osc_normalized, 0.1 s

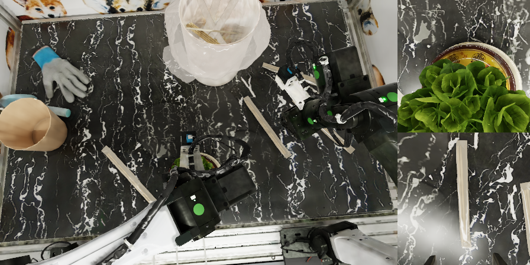R 300 -228 176, 25 13 -96, 47 -88 0, 44. L 178 18 145, 32 6 -95, 3 -100 -5, 78. Camera 136 0 746, 24 -1 -97, -7 -100 -1

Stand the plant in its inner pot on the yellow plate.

[0.000, 0.000, 0.000, 0.000, 0.000, 0.000, 0.03, -0.002, -0.001, -0.032, -0.005, -0.002, -0.006, -0.47]
